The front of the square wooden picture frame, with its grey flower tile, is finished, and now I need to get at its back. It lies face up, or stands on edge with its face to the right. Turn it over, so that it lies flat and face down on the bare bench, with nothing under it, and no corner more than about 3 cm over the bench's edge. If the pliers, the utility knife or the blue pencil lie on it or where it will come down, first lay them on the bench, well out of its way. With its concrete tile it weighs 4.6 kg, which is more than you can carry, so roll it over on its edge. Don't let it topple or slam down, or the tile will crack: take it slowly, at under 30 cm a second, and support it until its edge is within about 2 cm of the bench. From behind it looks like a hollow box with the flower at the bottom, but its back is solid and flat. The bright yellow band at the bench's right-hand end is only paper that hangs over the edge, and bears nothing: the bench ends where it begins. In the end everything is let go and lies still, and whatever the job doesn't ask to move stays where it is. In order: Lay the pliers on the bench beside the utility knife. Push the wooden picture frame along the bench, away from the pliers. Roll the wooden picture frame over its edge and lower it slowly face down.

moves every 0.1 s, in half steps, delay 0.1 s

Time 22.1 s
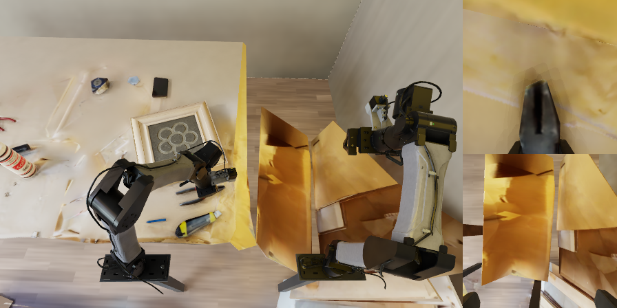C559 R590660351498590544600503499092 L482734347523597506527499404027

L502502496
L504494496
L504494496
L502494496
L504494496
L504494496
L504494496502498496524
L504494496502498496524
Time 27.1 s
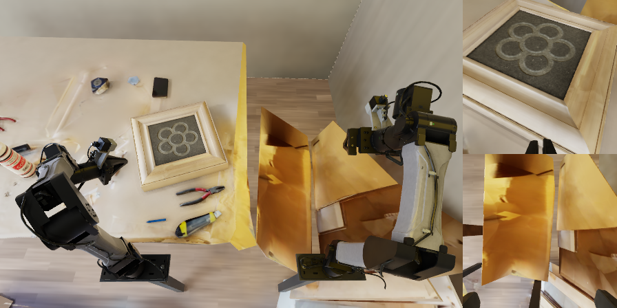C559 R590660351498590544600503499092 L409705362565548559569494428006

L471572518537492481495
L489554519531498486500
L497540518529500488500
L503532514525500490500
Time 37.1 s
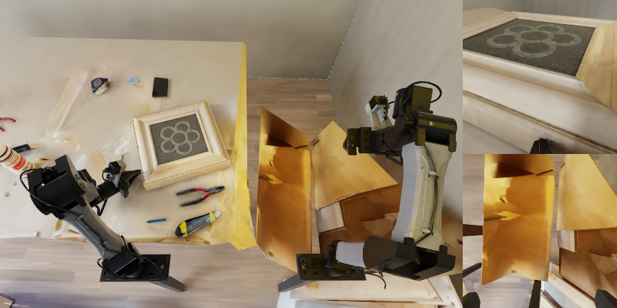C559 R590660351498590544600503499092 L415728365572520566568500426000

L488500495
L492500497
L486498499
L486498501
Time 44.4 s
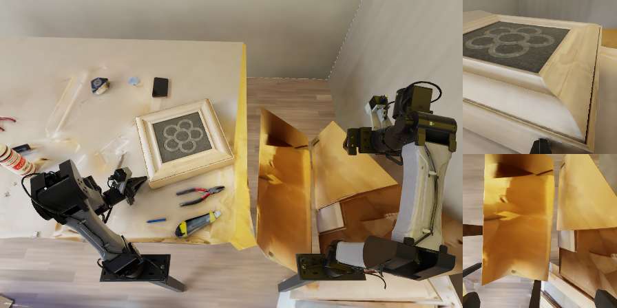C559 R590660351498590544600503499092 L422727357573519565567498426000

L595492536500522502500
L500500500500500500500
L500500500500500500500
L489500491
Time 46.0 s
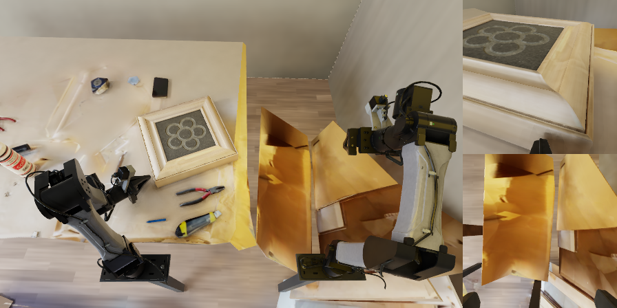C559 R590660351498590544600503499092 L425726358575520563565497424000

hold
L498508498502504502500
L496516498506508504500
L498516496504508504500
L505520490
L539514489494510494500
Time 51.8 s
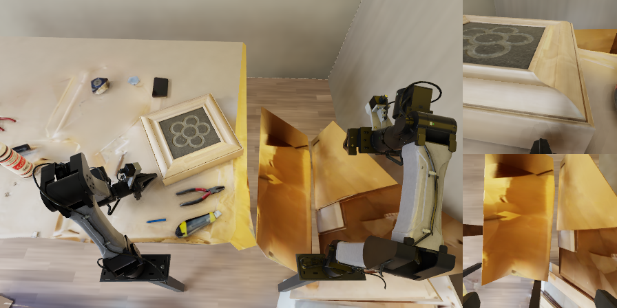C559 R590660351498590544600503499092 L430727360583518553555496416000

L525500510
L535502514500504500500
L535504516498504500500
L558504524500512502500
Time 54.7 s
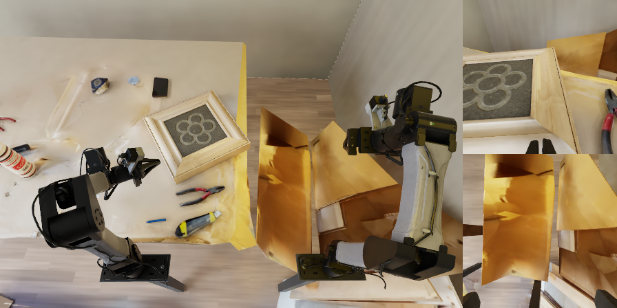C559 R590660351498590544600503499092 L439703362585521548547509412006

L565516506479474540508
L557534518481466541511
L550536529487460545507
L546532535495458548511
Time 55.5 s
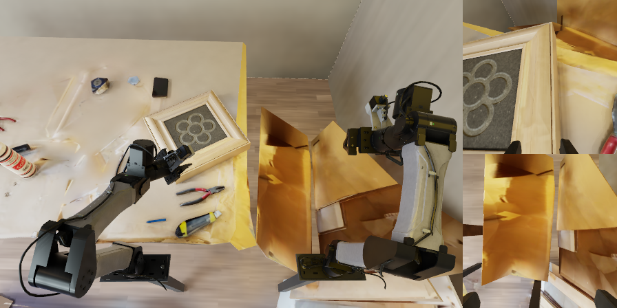C559 R590660351498590544600503499092 L465702362561555557550530418033

L532498560519452549507
L532508556519452549511
L532506554521452549507
L534500556525452548511
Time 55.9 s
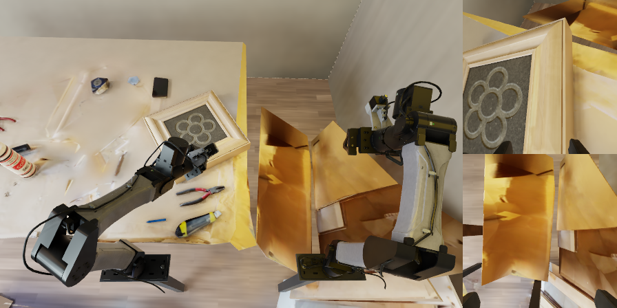C559 R590660351498590544600503499092 L476701367540562568548548427047

L536494554529454546507
L535494550531454546510
L535494546533456546507
L537494544535458546511
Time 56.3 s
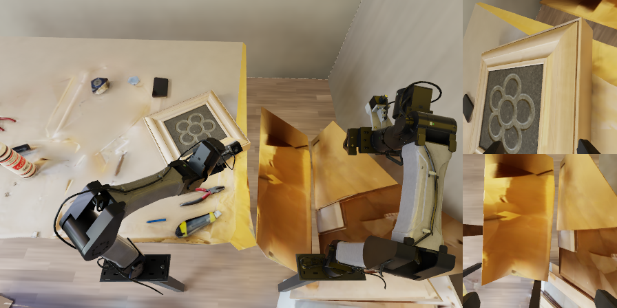C559 R590660351498590544600503499092 L487701373517560578543566439059

L537494540537458546507
L537494538539460543510
L538494534541462543507
L538496532541462545511
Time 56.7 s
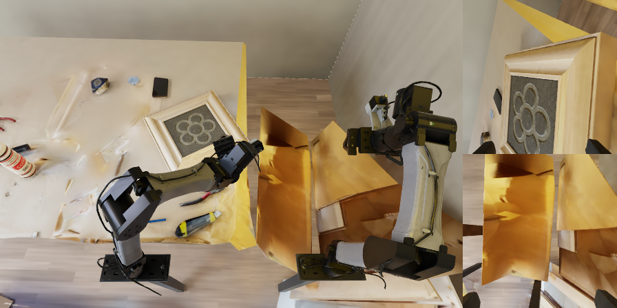C559 R590660351498590544600503499092 L498701378496550587534582454072

L540498527543464547507
L542510525541466549510
L539520519542468551507
L533542518539470547508
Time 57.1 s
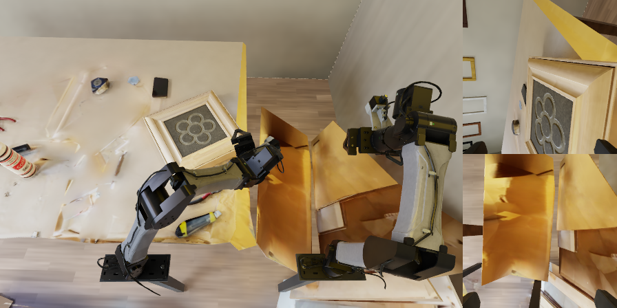C559 R590660351498590544600503499092 L508702383478533592522593472085

L527556514539472543505
L516542507534476530500
L508546501529480516500
L504544498528484506500
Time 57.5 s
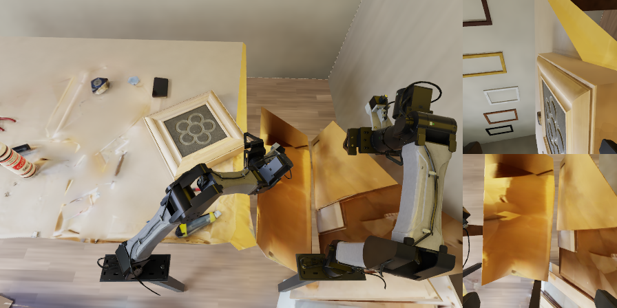C559 R590660351498590544600503499092 L513712387467517593501598483092

L504538496526486500500
L498550494520488499500
L489554489516488499500
L487558487514488499500
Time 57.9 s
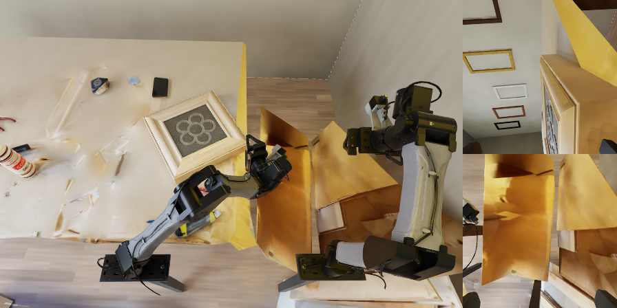C559 R590660351498590544600503499092 L515717388465509593500600490092

L483560485512488501500
L481556485510488503500
L481550485508488501500
L479546483508488501500
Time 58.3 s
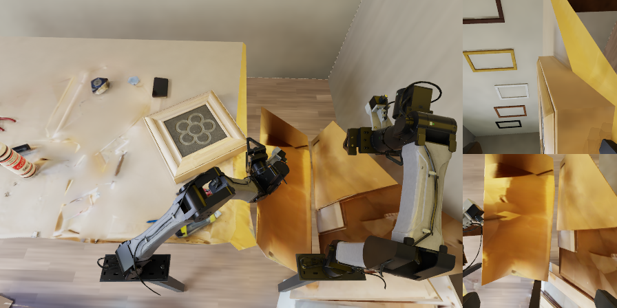C559 R590660351498590544600503499092 L516721389465507594500600493092

L479548483508488499500
L479550485508488501500
L479552485506488502500
L479548485506488502500
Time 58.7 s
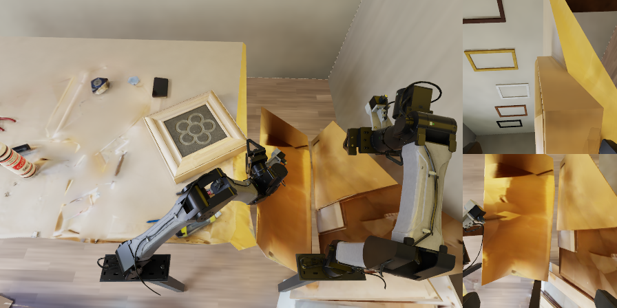C559 R590660351498590544600503499092 L516724389465505594499600494092

L481538483506488500500
L481530485506488498500
L483526485506488498500
L483526485506490498500
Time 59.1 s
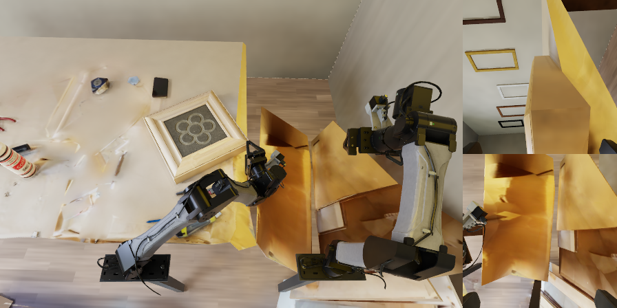C559 R590660351498590544600503499092 L515726389465505594498600494092

L483526485506490498500
L483528485506490498500
L483526487504490498500
L487518489502492500500
L493506492
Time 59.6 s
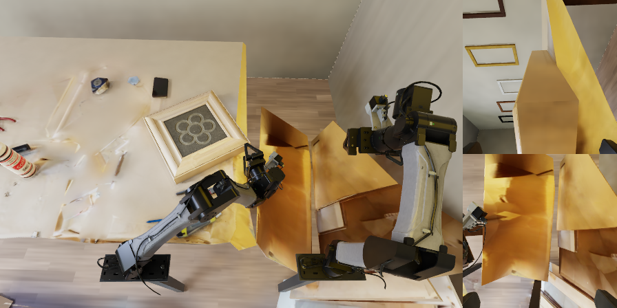C559 R590660351498590544600503499092 L514729388462503593499600496092

L500500494
L502502496
L504502498
L504502500
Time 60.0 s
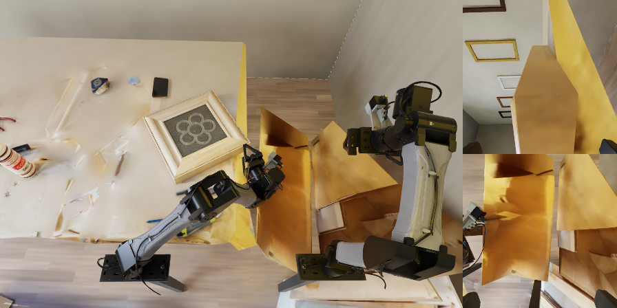C559 R590660351498590544600503499092 L513729387460503592500600497092

hold
hold
hold
L495502518498502502488
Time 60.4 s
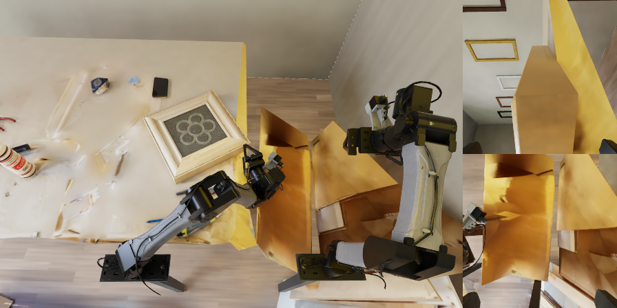C559 R590660351498590544600503499092 L513729387460503592501600497092

L490504535498504502488
L490502535498504502493
L491500543
L491492547
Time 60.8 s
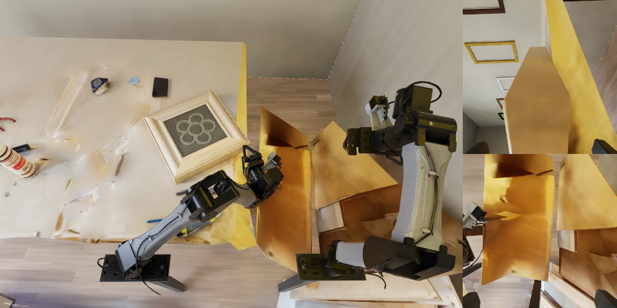C559 R590660351498590544600503499092 L512731388460503592499600496080

L495488546
L497490540
L498490536
L498492532
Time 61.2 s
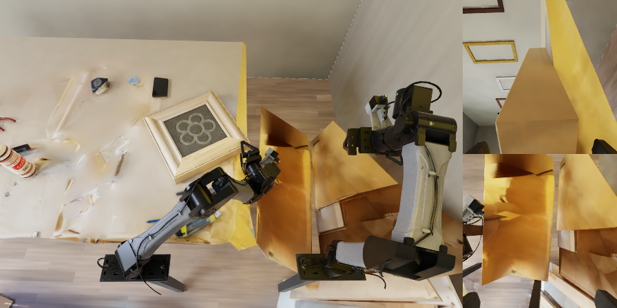C559 R590660351498590544600503499092 L510731393460503592499600496080

L498492532
L496490534
L496490532
L498490526
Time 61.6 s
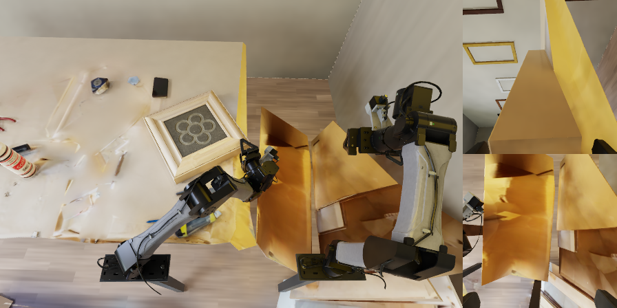C559 R590660351498590544600503499092 L510731396460503592499600496080

L501490522
L503492518
L503492516
L501492516
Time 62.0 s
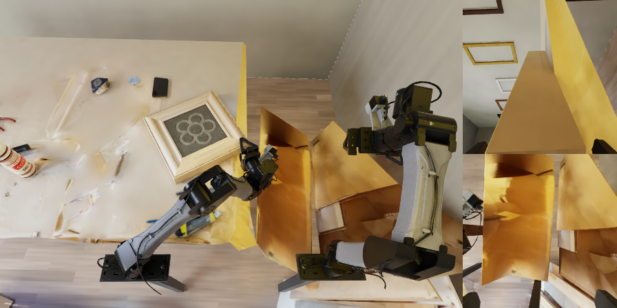C559 R590660351498590544600503499092 L510731397460503592499600496080

L501490516
L501490514502502498460
L499494510502502498460
L500498504500502500460
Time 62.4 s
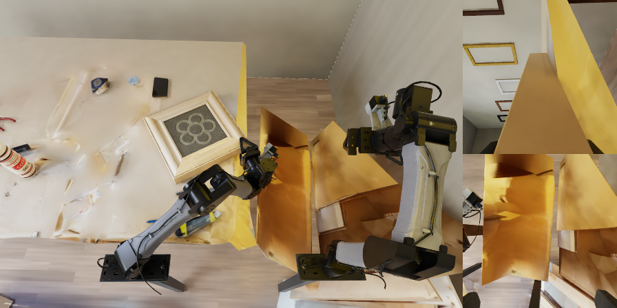C559 R590660351498590544600503499092 L510730398461503592500600497059

L498502502498502502460
L498502502498502500460
L498502502498502500460
hold
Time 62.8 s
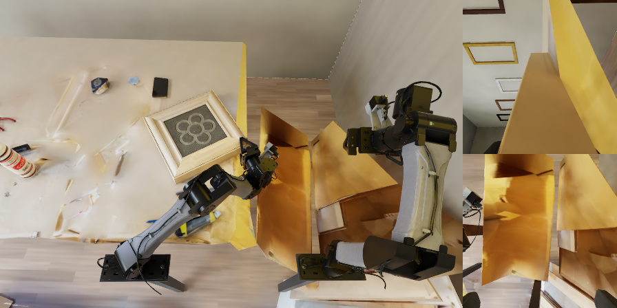C559 R590660351498590544600503499092 L510729398461503592500600497057

hold
hold
hold
hold
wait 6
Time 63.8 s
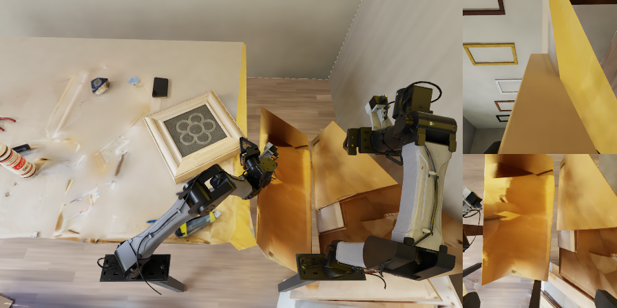C559 R590660351498590544600503499092 L510729398462503592501600497057

L500490500502500498490
L500476500503502492490
L500476500503502492490
L500478500504500494490
L500478500506496496490
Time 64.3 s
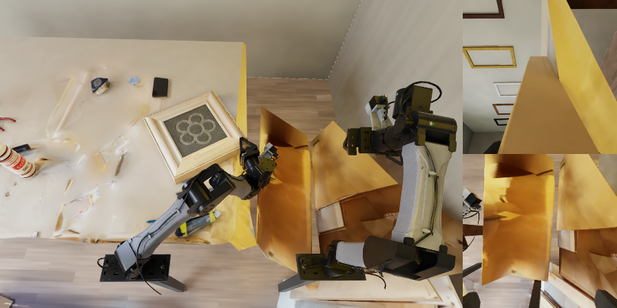C559 R590660351498590544600503499092 L510729398464504593502600497057

L500478500506496496490
L498478500504496496490
L498478500504496496490
L498478500504496496490
L498478500504496496490
L498480500504496496490
L498480500504496496490
L498480500504496498490
L500480500504496496490
L500480500504496496490
L500482500504496498490
L500482500504496498490
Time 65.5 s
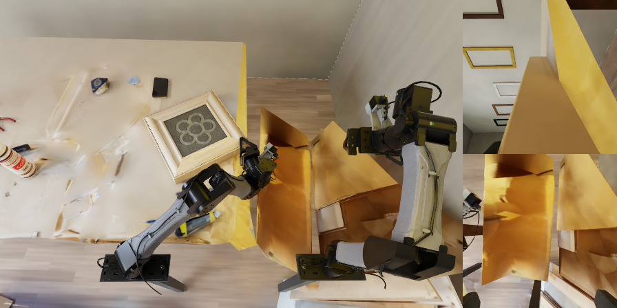C559 R590660351498590544600503499092 L510729398464504593502600496057

L500482500
L500482500
L500482500
L500482500
L500484500
L500484500
L500484500
L500484500
L500484500
L500484500
L500484500
L500484500
L500484500
L500484500
L500486500
L500486500
L500486500
L500480500504498496490
L498474500506498494490
L498474500506498494490
L498474500506498494490
L498476500506498494490
L500476500506498494490
L498476500506498494490
L498476500506498494490
L498476500506498494490
L498476500506498494490
L498478500506498494490
L498478500506498494490
L500478500506498494490
L500478500506498494490
L498478500504498494490
L498478500504498494490
L500480500504498494490
L500480500504498494490
L500480500504498494490
L500480500504498494490
L500480500504498494490
L500480502504498494490
L500480502504498494490
L500480502504498494490
L500480502504498494490
L500480502504498494490
L500480502504498494490
L500480502504498496490
L500480502504498496490
L500480502504498496490
L500480502504498496490
L500480502504498496490
L500480502504498496490
L500480502504498496490
L500480502504498496490
L500480502504498496490
L500480502504498496490
L500476500506498494490
L500472500505498492490
L498472500505498492490
L498472500505498492490
L500472500506498494490
L500472500506498494490
L498474500506498494490
L500472500505498492490
L498472500505498492490
L498472500506498494490
L498472502506498494490
L500472502506498494490
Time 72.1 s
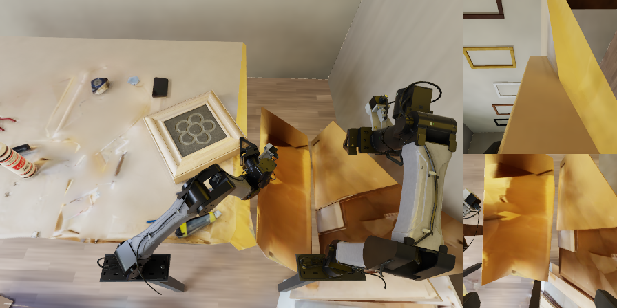C559 R590660351498590544600503499092 L510729398464504593502600497057

L500472502505498492490
L500472502505498492490
L498472502506498494490
L500472502506498494490
L500472502506498494490
L500472502505498492490
L500472502506498494490
L500472502506498494490
L500472502506498494490
L500472502505498492490
L500472502505498492490
L500472502506498494490
L500472502506498494490
L500472502506498494490
L500472502506498494490
L500472502506498494490
L500474502506498494490
L500474502505498492490
L500472502505498492490
L500472502505498492490
L500472502506498494490
L500472502506498494490
L500472502506498494490
L500472502506498494490
L500472502506498494490
L500472502507498487490
L500470502509498483490
L500468502513498481490
L500466502514498477490
L500466502514498477490
L500466502514498477490
L500466502514498477490
L500466502514498477490
L500466502514498477490
L500466502514498477490
L500466502514498477490
L500466502514498477490
L500466504514498477490
L500466504514498477490
L500466504514498477490
L500466504512498477490
L500466504512498477490
L500466504513498479490
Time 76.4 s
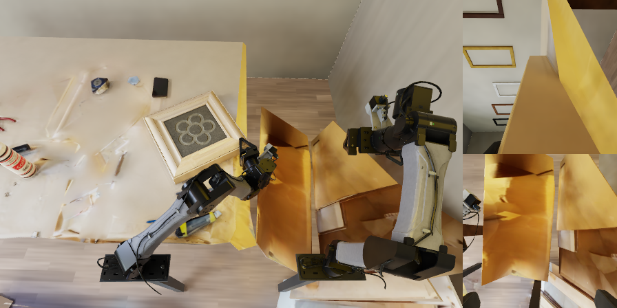C559 R590660351498590544600503499092 L509729398464504593503600497057

L502468504513500479490
L502470504513500481490
L502470504513500481490
L502470504515500481490
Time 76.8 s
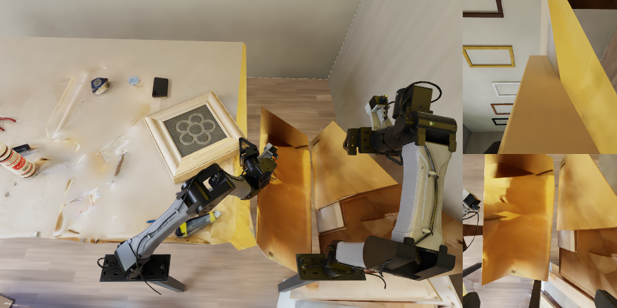C559 R590660351498590544600503499092 L509729398464505593503600496057

L502470504513500481490
L502470504513500481490
L502470504513500481490
L502470504515500481490
L502470504515500481490
L502470504515500481490
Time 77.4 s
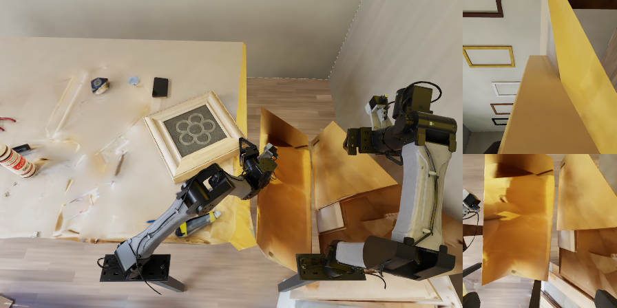C559 R590660351498590544600503499092 L509729398464505593503600496057

L502470504515500481490
L502470504515500481490
L502468504515500481490
L502466502515500479490
L502466502515500479490
L500464502515500479490
L500462502515500479490
L500460502516500477490
L500458504516500477490
L500456504516498477490
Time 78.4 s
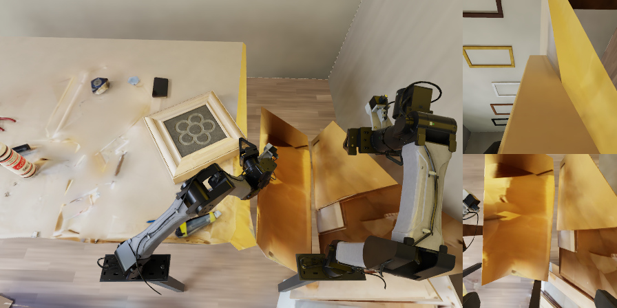C559 R590660351498590544600503499092 L509729397464505593504600496057

L500454504516498475490
L500452502518498475490
L498448502518498473490
L498442502520498473490
L496438502520498471490
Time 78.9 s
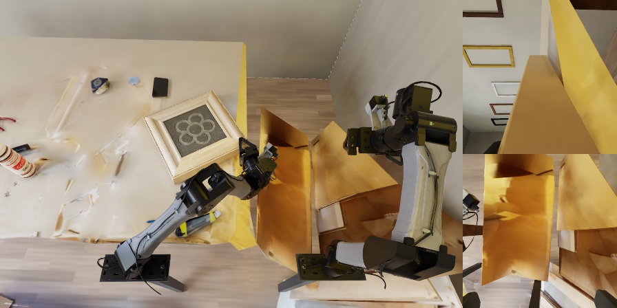C559 R590660351498590544600503499092 L509728397464505593504600497057

L496434502522498468490
L494430502522498466490
L492424503524498466490
L492422501524498464490
